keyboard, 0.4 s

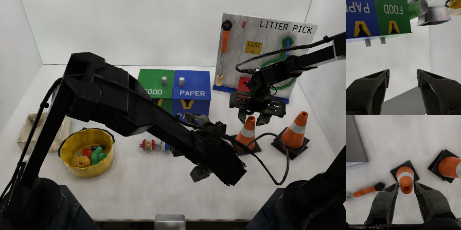R 237 588 570, 7 97 24, 96 0 -28, 32. L 15 494 492, -48 16 86, -87 -15 -47, 43. Camera 697, 0 70 72, 100 0 0

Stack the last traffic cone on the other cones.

R> a1 r1 w1 x5
